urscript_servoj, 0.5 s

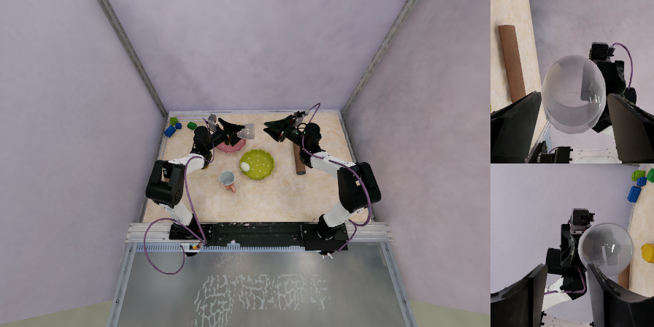R joints 18 92 51 48 -32 86, 395 -50 299, 63 77 9, 15 -1 -99, 40. L joints -14 97 50 47 37 -82, 407 69 251, 63 -78 0, -11 -8 99, 68. Camera -167 25 965, 49 3 -87, 1 -100 -3
servoj([0.3140, 1.6066, 0.8930, 0.8352, -0.5657, 1.4964]) # right
rq_move(136) # right
servoj([-0.2515, 1.6957, 0.8703, 0.8266, 0.6413, -1.4250]) # left
rq_move(54) # left

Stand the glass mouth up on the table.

servoj([0.3126, 1.6067, 0.9000, 0.8283, -0.5635, 1.4912]) # right
rq_move(137) # right
servoj([-0.2542, 1.7161, 0.8755, 0.9442, 0.6933, -1.5003]) # left
rq_move(176) # left
